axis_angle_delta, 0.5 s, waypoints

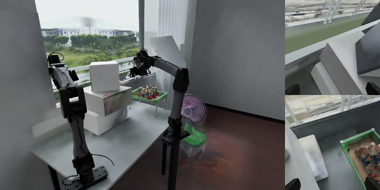R 404 -249 380, 82 -2 -57, -4 -100 -2, 87. L 434 230 403, 74 -46 -49, -29 -88 38, 90. Camera -658 444 705, 76 -54 -36, -58 -81 0

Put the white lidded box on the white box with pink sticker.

done
